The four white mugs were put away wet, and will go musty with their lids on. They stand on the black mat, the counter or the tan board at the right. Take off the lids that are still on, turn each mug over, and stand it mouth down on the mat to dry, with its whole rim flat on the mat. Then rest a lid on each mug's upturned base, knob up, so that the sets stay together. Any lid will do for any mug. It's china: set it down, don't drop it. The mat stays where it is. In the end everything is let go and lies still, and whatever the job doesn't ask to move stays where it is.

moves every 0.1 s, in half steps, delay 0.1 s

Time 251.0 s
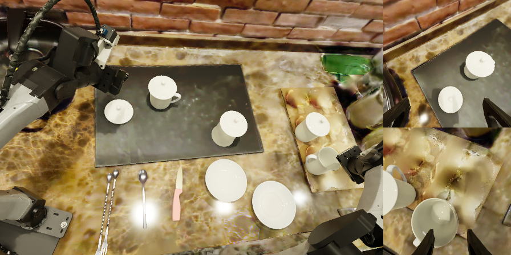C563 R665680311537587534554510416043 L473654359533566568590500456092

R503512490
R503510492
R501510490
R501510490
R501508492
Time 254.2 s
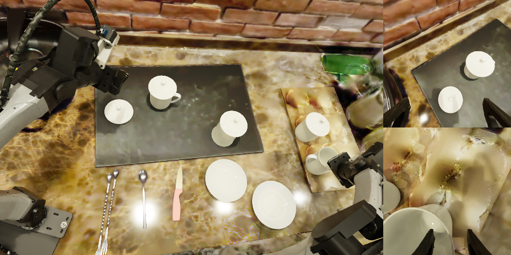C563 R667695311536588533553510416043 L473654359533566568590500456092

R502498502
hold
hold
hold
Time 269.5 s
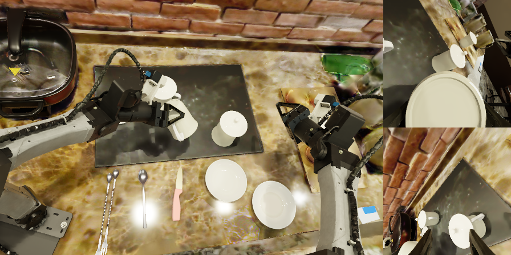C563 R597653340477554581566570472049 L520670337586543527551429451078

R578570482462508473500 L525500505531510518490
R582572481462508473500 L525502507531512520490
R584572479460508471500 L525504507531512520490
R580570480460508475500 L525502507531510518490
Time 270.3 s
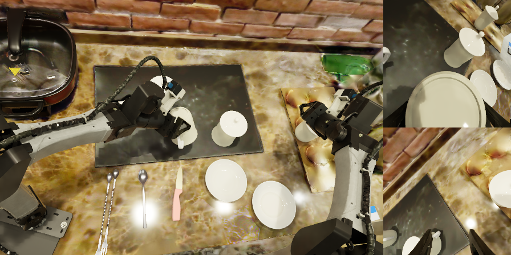C563 R623658345505568573582539458049 L526680335576559529559458431078

R586572477462510473500 L525504509531510520490
R580570480462510475500 L525502509529510519490
R582574481463510477500 L525504509529510519490
R585576483463510479500 L521504509529508519490
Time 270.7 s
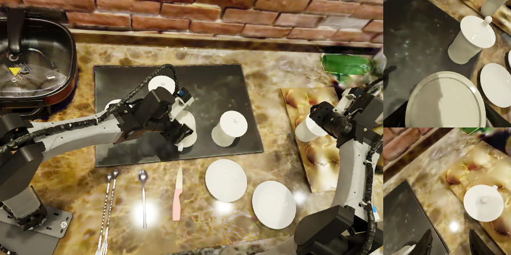C563 R636661347520571567585521452049 L528684335570564531558474423078

R589578485465510478500 L521506509529508519490
R575588490468508486500 L521514509526508517490
R558590495473506493500 L521520509524506515490
R542586499478504499500 L520520512522504511490
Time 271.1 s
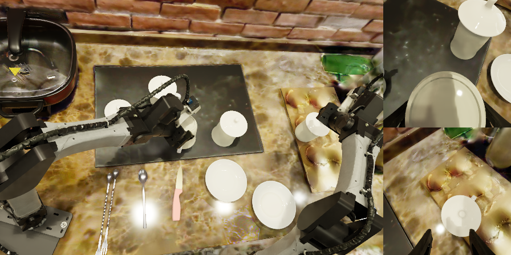C563 R648667349532573561585506447049 L531689334564569534556489418078

R532578498480502501500 L518514514519502508490
R523564493482502502500 L518496514516502500490
R519560492482504504500 L518490516513500494490
R515558490483504506500 L518490516513500490490
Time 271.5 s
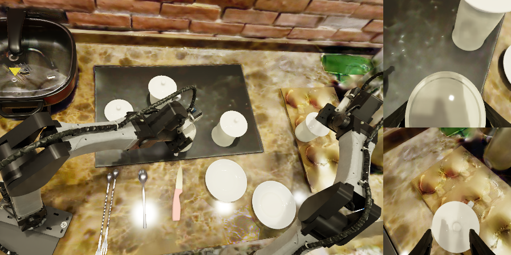C563 R652673352535573559585502447049 L531696334558573536554498416078

R513562488483504506500 L518494512509500491490
R508566487483502508500 L513502508507500491490
R508568485483502508500 L511508505505498493490
R508568485481502508500 L509512505505498493490
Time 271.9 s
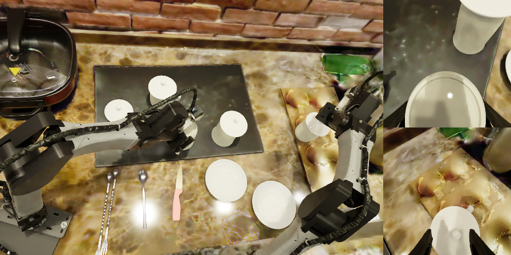C563 R654674354536572559585502447049 L532696335560571537553499415078

R508570485481504508500 L509512505505498493490
R506564481481504510500 L509504505505498493490
R503558479483504510500 L509500505503498494490
R501550478483504508500 L506500503
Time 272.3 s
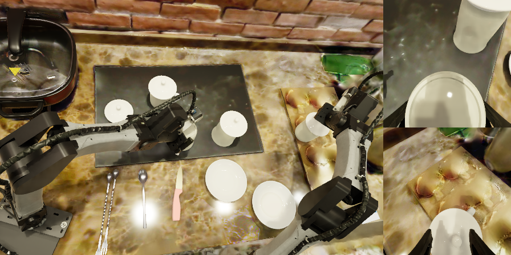C563 R655677355536573559585501447049 L532698335560570538554500416078

R501548478483504508500 L506500503
R501550476483504510500 L506500501
R501550476483502510500 L504500501
R499548476483502510500 L504500501
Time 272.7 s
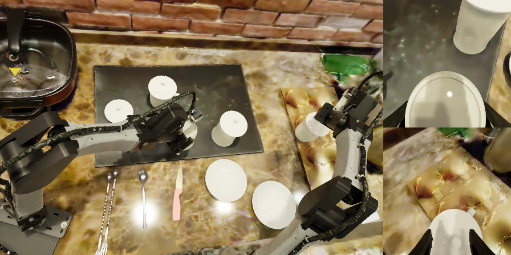C563 R655678355536573558585501447049 L533698336561569538554500416078

R497540478485502508500
R494526485489502505500
R493510491494500503500
R496500497
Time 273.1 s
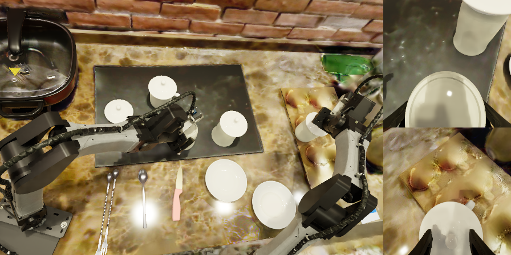C563 R655683352534578553584501446049 L533698336561569539554500416078

hold
R498496502
R498496502
R498496502
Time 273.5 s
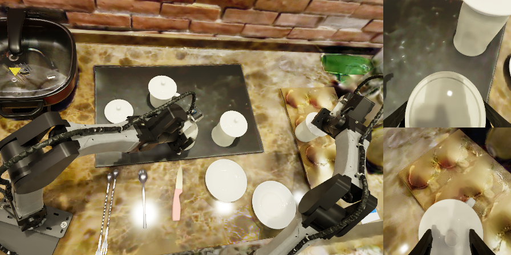C563 R655684352533578553584501446049 L533698336561568539554500416078

R498496502
R500496502
R500496502
R500496502
R500496502
R500496502
R500496502
R500496502
R500496502
R500496502
L500502498
L500506500
L500510500
L500514500
L498516500
L498520500
L498524500
L500500500500500500490
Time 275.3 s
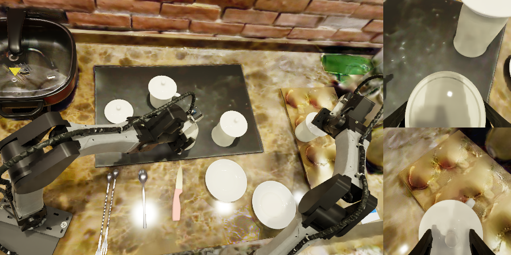C563 R655683352534578553584501446049 L534698336562567540554500416078

L500500500
hold
hold
R500498500500500500460 L498502500500500500516
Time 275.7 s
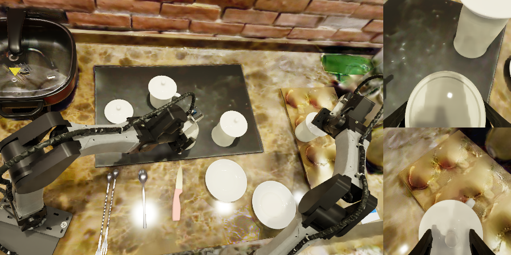C563 R655683352534578553584501446049 L534698336562567540554500416078

R500498500500500500460 L498502500500500500516
R500498500500500500471 L498502500500500500514
R500498500500500500485 L496506497
R500498500500500500485 L494508497
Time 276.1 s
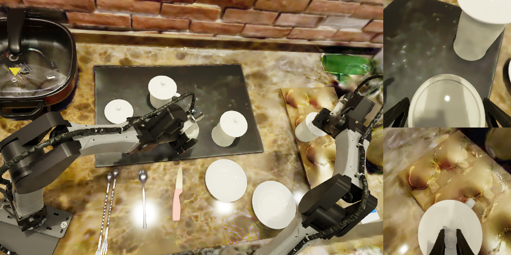C563 R655683352534578553584500446016 L534697337563565541554500416092

R500498500500500500485 L494508497
R500476500 L487490492
R500452500 L478472487
R486422500 L469440480
R471414496498498500490 L463410477
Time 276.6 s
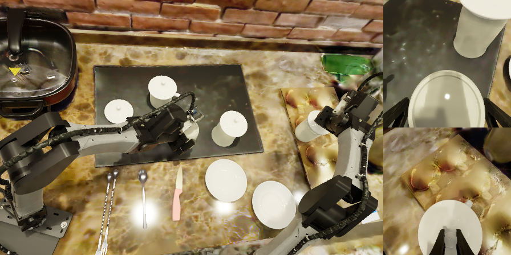C563 R656678352534577554584500446016 L533697336562567540554500416092

R444442485494492503490 L456406473
R417466480493488505490 L454418472
R398476479493484505490 L450436470
R423478482496488502490 L461466477497500506500
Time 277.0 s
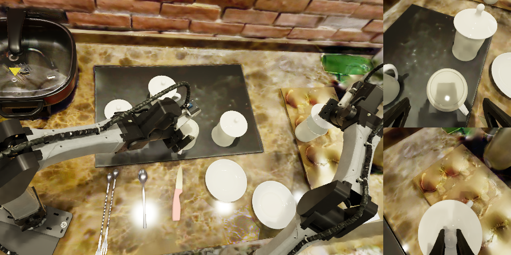C563 R649669352532578554586500449016 L528682333564565541554500416092

R428474485500486500490 L456474473497500506500
R428478485500484500490 L450476470497500506500
R413480483500480500490 L441470463497500506500
R432478491502484500490 L454470472
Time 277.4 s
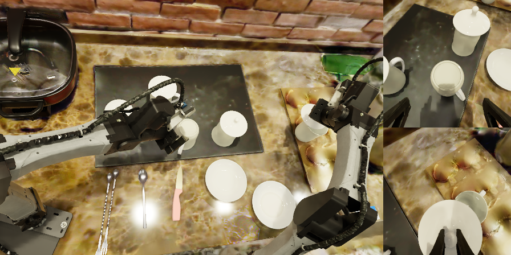C563 R638667349528579555589500455016 L522676329563566541554500416092

R427476493504482499490 L454472474
R424478492504482499490 L450482470
R411484485502480500490 L441482463
R429482493504484499490 L454482472
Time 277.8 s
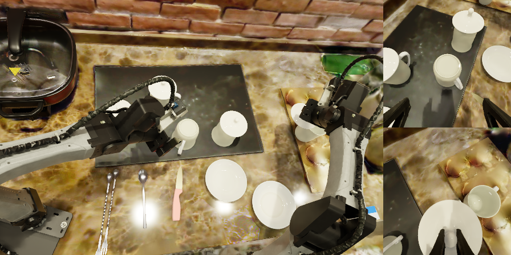C563 R626665348523579556593500463016 L516671325563566541554500416092

R427478495506482499490 L456480473
R427478493506482499490 L454486474
R414482489504480499490 L445486467
R431482493504484501490 L459486475
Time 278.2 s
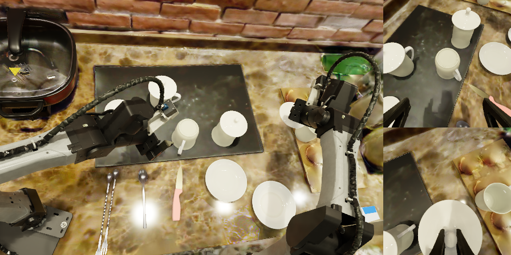C563 R615663347518579558596500472016 L510667321563566541554500416092

R429480493504482501490 L459486475
R428484487502482502490 L457492475
R413488483500480500490 L450490470
R428490485500484500490 L460490475
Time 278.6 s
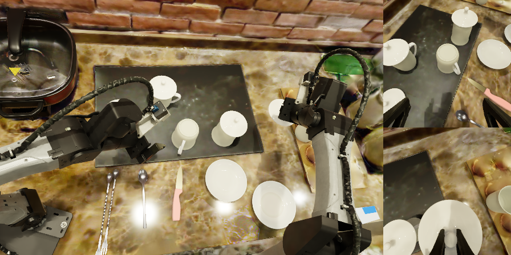C563 R604660347512578561598500480016 L504664317563566541554500416092

R425490483500484502490 L461490477
R427492481500484502490 L461494477
R417494478498480502490 L454492472
R433494482498484502490 L463494479
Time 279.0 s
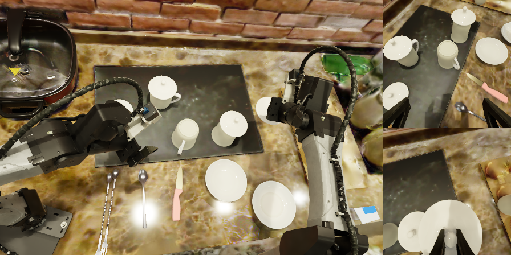C563 R592658346507578563599500490016 L499660314563566541554500416092

R431492481500484502490 L465496478
R429492479498484500490 L465498480
R414490477498482500490 L461496477
R431492481498486500490 L469496482
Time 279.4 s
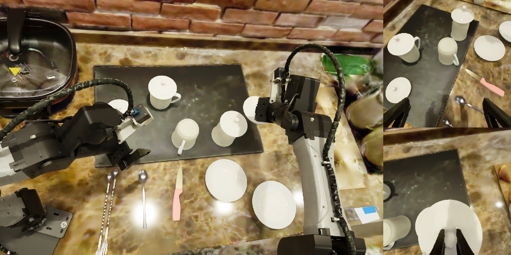C563 R581657345500578563600500500016 L495658311563566541554500416092

R433490482500486500490 L472496483
R435486480500486500490 L474498485
R421484480500484502490 L470494484
R437484482500488502490 L476492487
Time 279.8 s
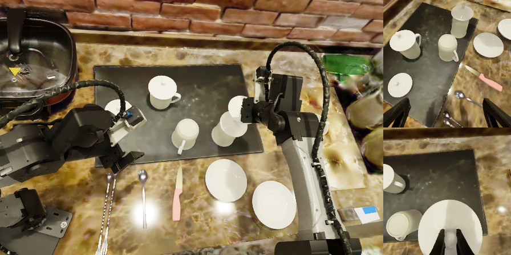C563 R568656343494578562600500510016 L491657309563566541554500416092

R437482484502488502490 L478492487
R436480486504488501490 L480492488
R419478484504486501490 L478490489
R436478486504488501490 L483488490
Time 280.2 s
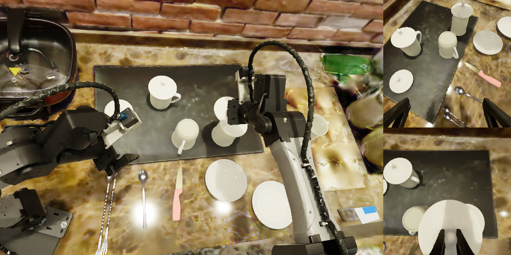C563 R557656341488579560598500519016 L488656307562567540554500416092

R438492488502490502490 L485488492
R440508489502490502490 L485488492
R430520489502488502490 L485484492
R428544489500486502490 L485484492
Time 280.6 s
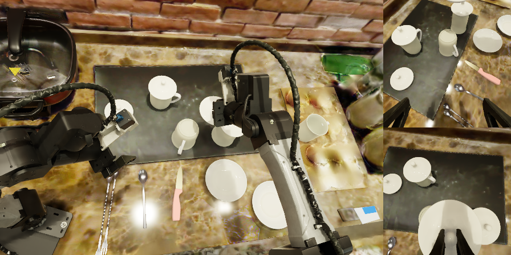C563 R546655339483578560596500528016 L486656306562568540554500416092

R439566494500490502490 L487482494
R454576500502494502490 L489482495
R470550504 L492484497
R479544509506500503490 L494484497
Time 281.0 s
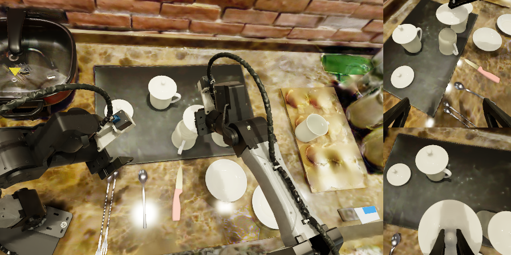C563 R536666336478580556593500536016 L485656305562568540554500416092

R490538513508502503490 L494484497
R493548511506502503490 L494484497
R493546507504502501490 L494482497
R493532509506502503490 L494486497
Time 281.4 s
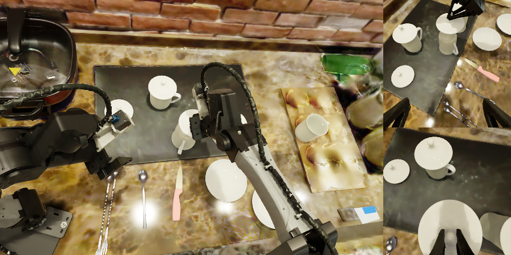C563 R535674336478580556593501537016 L485655305562568540554500416092

R493526509506504503490 L496490499
R495526507504504501490 L496492499
R495526505 L496492499
R495526505 L496492499
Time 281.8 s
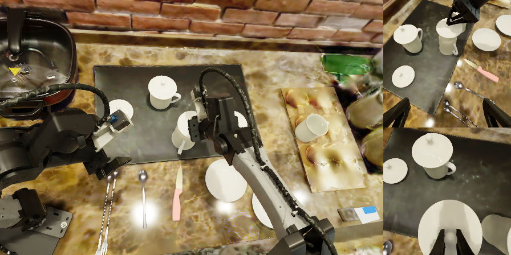C563 R535676337477579557593500536016 L484655305562568540554500416092

R496530502 L498492500
R498534500 L498494500
R498532500
R498526502
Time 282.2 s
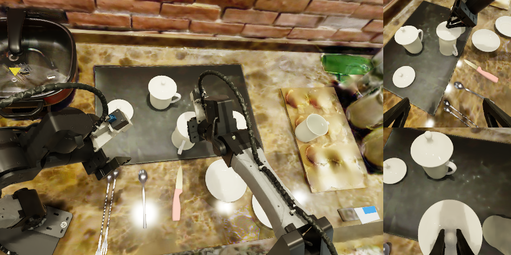C563 R535678337477578558593500536016 L484653304562567540554500416092

R496520502
R496518502
R498520500
R498520500
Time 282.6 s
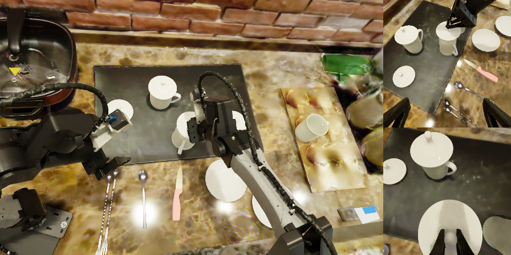C563 R534679338477578559593500536016 L484653304562567540554500416092

R498520500
R500516500
R500508500
hold
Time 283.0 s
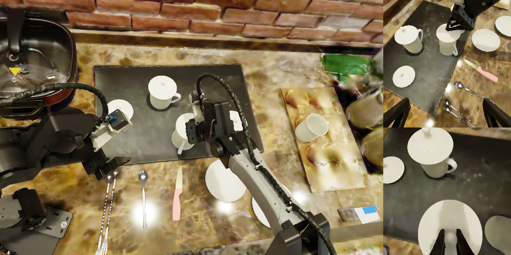C563 R534681338478578558594500535016 L484653304562567540554500416092

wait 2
R500504498
R500508498
R500510498
R502514498
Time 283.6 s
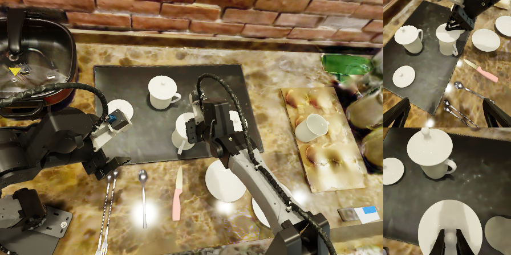C563 R534681338478577559594500535016 L484653304562567540554500416092

R500500500500500500490
R500500500
hold
hold
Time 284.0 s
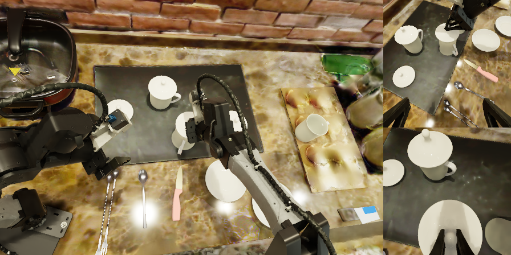C563 R534681338477577560594500535016 L484653304562567540554500416092

R501478494500500500534
R503456492500500500534
R519426488500502500526
R532398486
R562408484500512500500
